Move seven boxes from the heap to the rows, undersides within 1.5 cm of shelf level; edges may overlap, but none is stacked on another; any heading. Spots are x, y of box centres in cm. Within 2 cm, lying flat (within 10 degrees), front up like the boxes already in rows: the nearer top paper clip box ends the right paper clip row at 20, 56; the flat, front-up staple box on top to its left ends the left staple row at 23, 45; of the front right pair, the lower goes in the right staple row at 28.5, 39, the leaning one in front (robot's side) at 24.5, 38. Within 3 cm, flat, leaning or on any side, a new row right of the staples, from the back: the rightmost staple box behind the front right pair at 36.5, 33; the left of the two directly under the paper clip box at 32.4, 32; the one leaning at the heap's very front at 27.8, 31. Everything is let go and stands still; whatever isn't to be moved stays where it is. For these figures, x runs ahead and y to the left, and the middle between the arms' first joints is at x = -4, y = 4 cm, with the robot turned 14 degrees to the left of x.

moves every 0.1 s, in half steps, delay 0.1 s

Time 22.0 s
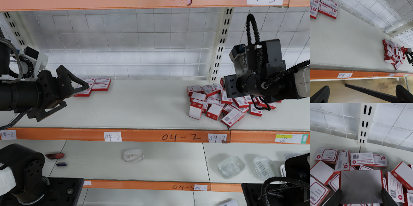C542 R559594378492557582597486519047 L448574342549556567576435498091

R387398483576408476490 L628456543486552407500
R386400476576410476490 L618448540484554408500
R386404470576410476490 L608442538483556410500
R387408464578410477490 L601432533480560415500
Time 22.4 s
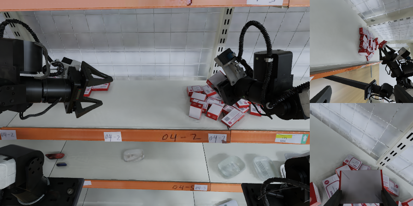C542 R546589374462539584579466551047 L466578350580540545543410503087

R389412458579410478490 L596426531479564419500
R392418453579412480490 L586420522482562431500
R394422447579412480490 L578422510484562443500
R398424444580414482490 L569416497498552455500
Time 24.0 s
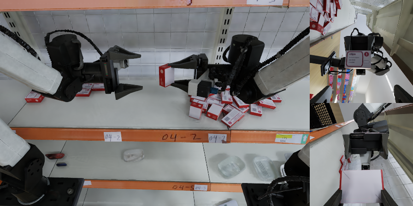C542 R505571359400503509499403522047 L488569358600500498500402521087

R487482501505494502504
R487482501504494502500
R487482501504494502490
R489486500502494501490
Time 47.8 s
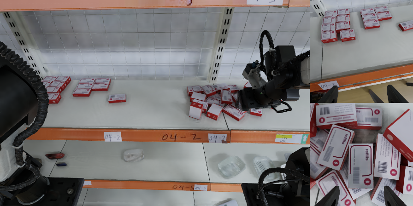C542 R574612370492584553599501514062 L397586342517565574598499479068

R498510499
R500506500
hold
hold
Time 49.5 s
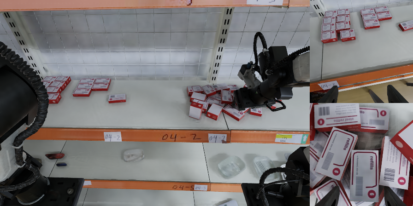C542 R573614373491585552599501516062 L397586342517565574598499479068

R503498499
R502500496
R502500496
hold
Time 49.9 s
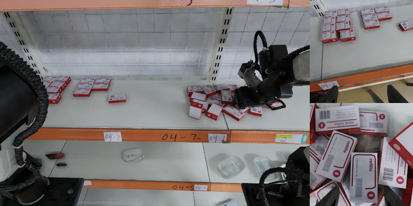C542 R573613374491585552599500516062 L397586342517565574598499479068

hold
hold
hold
R502498501500500500460
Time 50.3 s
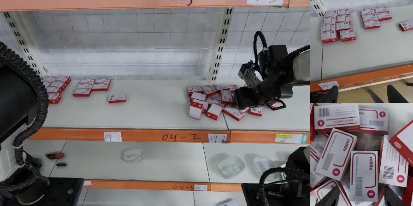C542 R573614373491585551599500516062 L397586342517565574598499479068

R502498501500500500460
R502498501502500501479
R502498501502500501487
R502498501502500501487
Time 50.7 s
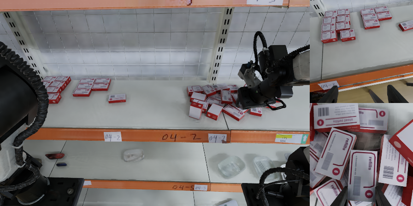C542 R573614373491586551599500516036 L397586342517565574598499479068

R502498501502500501487
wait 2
R499490493497500501490
R498482484493500501490
R499470482492502499490
R500460485493502495490
R490448489497502488490
R479442489499500482490
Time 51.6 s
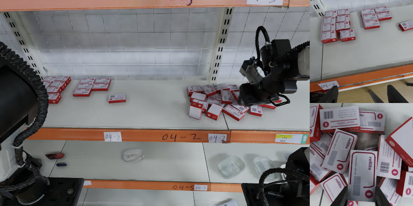C542 R573609372492586550599500516036 L397586342517565574598499479068

R437438490510494472490
R411438489518490464490
R391450485524490460490
R391458490526494461490
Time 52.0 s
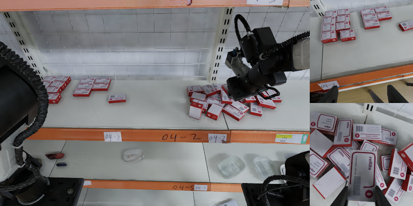C542 R559599370497583555595485527036 L397586342517565574598499479068

R393466495528498460490
R391474500530500461490
R388488501528500460490
R389496500528500460490
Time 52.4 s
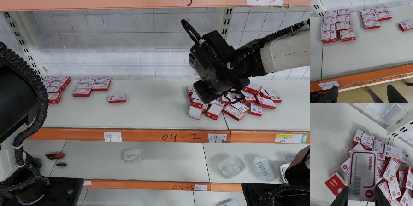C542 R535595368502576565586465537036 L397586342517565574598499479068

R389500504527498457490
R388504506526496455490
R390508511523494451490
R391512516521492448490
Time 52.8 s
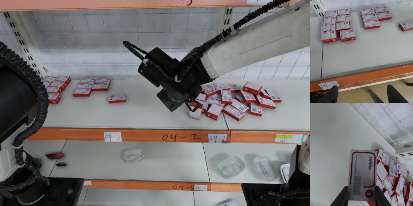C542 R511596367509567573574446540036 L397586342517565574598499479068

R391518524516488448490
R391524531511486446490
R391538540496480450490
R390550548481474453490
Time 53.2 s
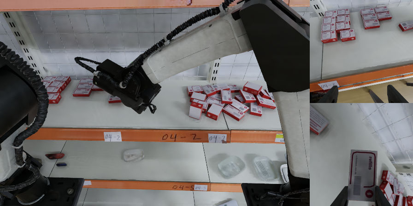C542 R487598372513561578561433542036 L397586342517565574598499479068

R392552553462460466490
R394558554445448480490
R411544553432432501490
R427532553427420518490
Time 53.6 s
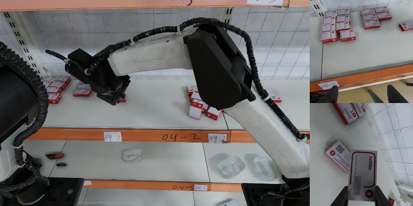C542 R463599382501570571548437562036 L397586342517565574598499479068

R458526541429412528490
R467524529434404537490
R495544515442406538490
R509550508448410543490
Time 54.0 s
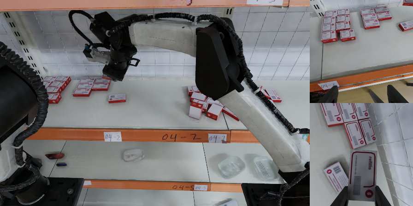C542 R459595396466584543529466589036 L397586342517565574598499479068

R523572501458430536490
R525588498465446530490
R507610490477468514490
R485614489486484503490
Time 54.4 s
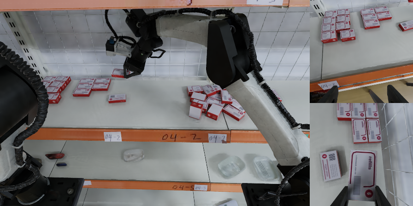C542 R468600403445582516509486599036 L397586342517565574598499479068

R470602485493492497490
R469588486495498496490
R473570488
R478560490498498499490
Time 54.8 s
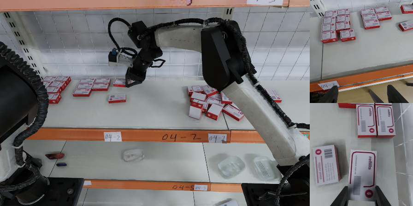C542 R467610402446583512505489599036 L397586342517565574598499479068

R484556491
R491556492493500497490
R495556487492500494490
R497552486492500494490
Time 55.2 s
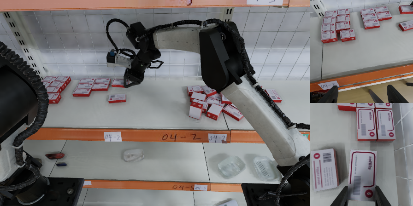C542 R465610402445583513505488599036 L397586342517565574598499479068

R497544486491498496490
R496542485493498497490
R496542485493498497490
R496542485493498497490
R496542485493498497490
R496542485491498496490
R496542485493498497490
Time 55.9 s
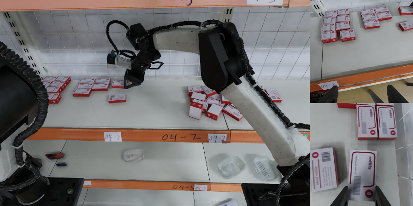C542 R466611402446583513505488599036 L397586342517565574598499479068

R497536488493498497490
R497520492
R496502498
R496496498
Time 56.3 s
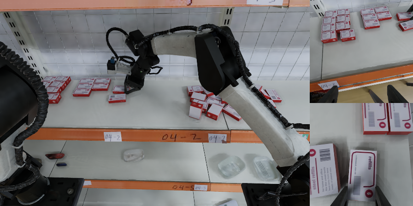C542 R465617401448585510504491599036 L397586342517565574598499479068

R496498498
R498498499
R498498499
hold
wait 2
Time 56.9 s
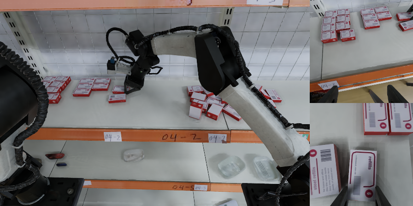C542 R465617400447584509504491600036 L397586342517565574598499479068

hold
hold
hold
R499498502500502500516
R499496502500502500516
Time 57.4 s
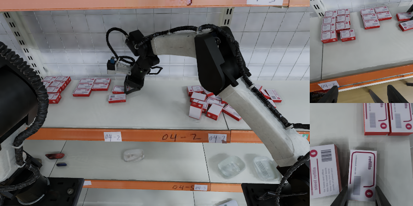C542 R465617400447584509504492600037 L397586342517565574598499479068

R499496502500500500513
R499498502
R507486499
R518476495497500497500
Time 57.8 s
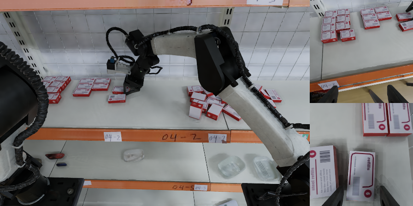C542 R465616401447584510504491600050 L397586342517565574598499479068

R525466493
R528454495
R534440493500506491500
R535426489502512486500
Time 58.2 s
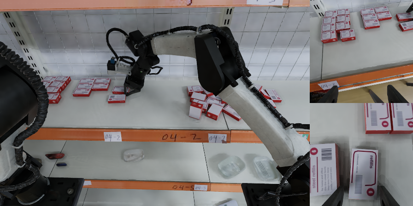C542 R466617400448585508504493600050 L397586342517565574598499479068

R517410470512528473500
R499396458524540460500
R467384435546556459500
R450378424561568459500
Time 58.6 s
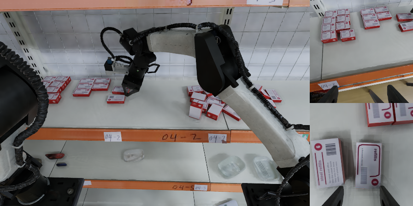C542 R465613395461591515514489598050 L397586342517565574598499479068

R470382434577584473500
R496384465589596486500
R546392494591602502500
R571386512594600519500
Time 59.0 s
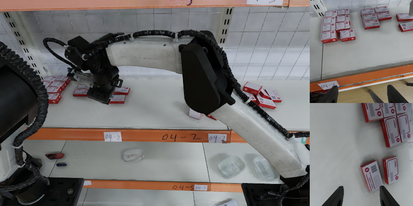C542 R451604375482585550534458584050 L397586342517565574598499479068

R613396517575590533500
R622392512562576549500
R638402508539560556500
R639414506523548562500
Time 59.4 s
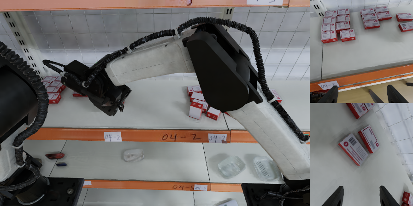C542 R467603371502569572562442553050 L397586342517565574598499479068

R648428510513542560500
R655444515508538556500
R661452522505538553500
R660458519507538549500
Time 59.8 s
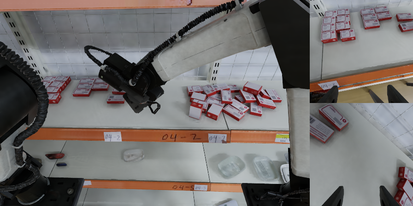C542 R492598369501569572582458539050 L397586342517565574598499479068

R656458518507538549500
R657460516506536546500
R657464514507538544500
R657470514509538543500
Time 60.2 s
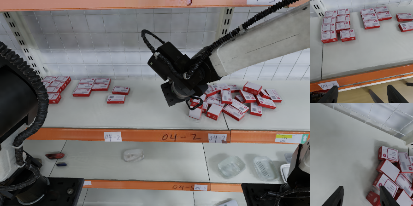C542 R518596371501571570595477523050 L397586342517565574598499479068

R655480511513540541500
R654488508514542539500
R638494510517542531500
R623498512521540527500
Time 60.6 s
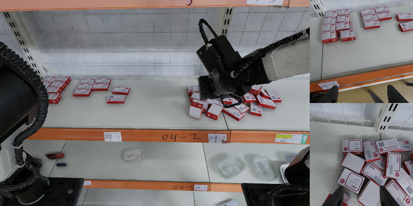C542 R544596372503571570600495500050 L397586342517565574598499479068

R588512519520528515500
R563522525516518507500
R536526522512510499500
R527534514503506493500
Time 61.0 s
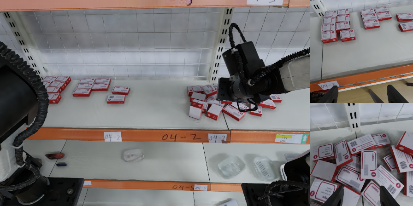C542 R557601374508569572599504485051 L397586342517565574598499479068

R522522505504504491500
R521504503506502492500
R521494503508502492500
R521492503508504492500
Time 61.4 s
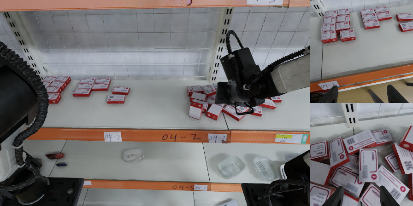C542 R558605375509570570599503485051 L397586342517565574598499479068

R522494501508504492500
R522494499506504492500
R520494498505504493500
R517490501505504493500
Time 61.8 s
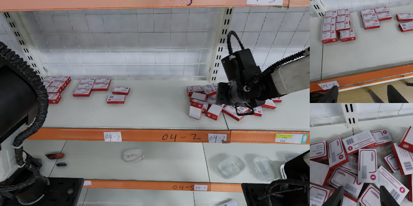C542 R559606375510570571599502485051 L397586342517565574598499479068

R510488502506504496500
R507488503505502498500
R504492502
R502496501
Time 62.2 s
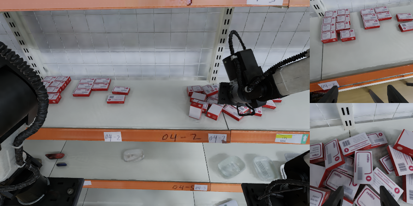C542 R560605375512568572599500484051 L397586342517565574598499479068

hold
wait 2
R503506512504500502500
R508512527507500503500
R511526535507500503500
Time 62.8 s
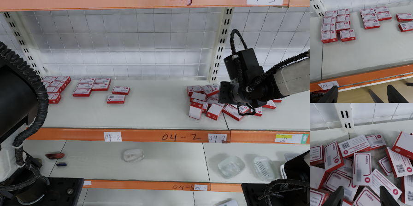C542 R561604376513567573598500483051 L397586342517565574598499479068

R506544537
R496546529498494504500
R490540524498494504500
R487532514497494503500
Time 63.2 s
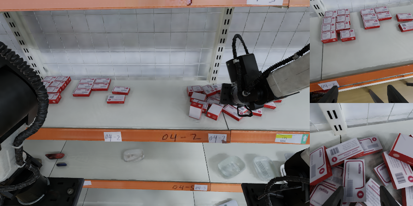C542 R565609380516566574598499480051 L397586342517565574598499479068

R488532508494494504500
R489526504494494504500
R492526499492494503500
R491526496490494502500
